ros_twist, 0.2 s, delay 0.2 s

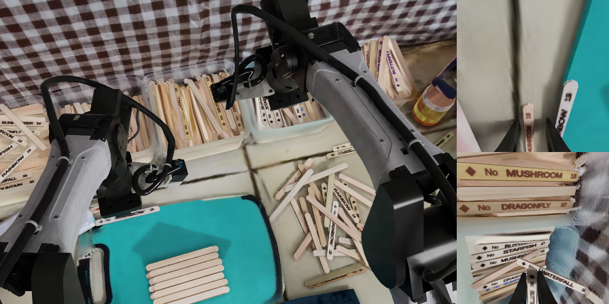R 568 -170 100, 44 6 -90, 90 8 44, 10. L 441 120 13, 0 2 -100, -100 -7 0, 26. Camera 147 6 758, 42 -10 -90, -22 -97 1

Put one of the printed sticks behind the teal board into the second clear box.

right_twist: {linear: {x: 0.001, y: -0.002, z: 0.009}, angular: {x: 0.02, y: 0.01, z: 0.02}}
right_gripper: {position: 0.026}
left_twist: {linear: {x: 0.000, y: -0.003, z: 0.000}, angular: {x: 0.00, y: 0.00, z: 0.00}}
left_gripper: {position: 0.026}
